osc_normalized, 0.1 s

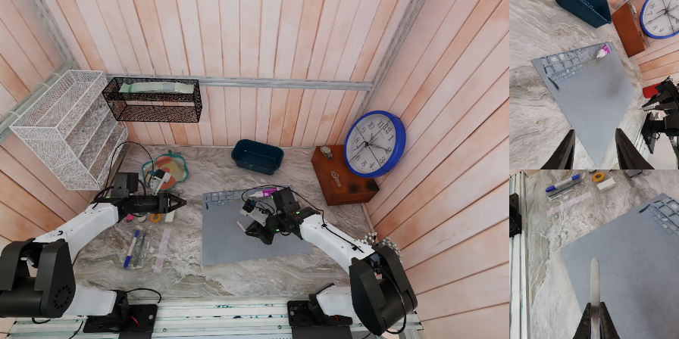R 230 -82 120, 9 74 -67, 92 -32 -23, 8. L 325 160 153, 34 -80 -49, -39 -60 70, 40. Camera -105 -59 853, 64 -5 -77, -3 -100 4

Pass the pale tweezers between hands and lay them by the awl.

[0.056, 0.071, 0.030, 0.159, 0.055, -0.001, 1.00, -0.013, -0.085, 0.032, -0.095, -0.107, -0.101, 0.14]
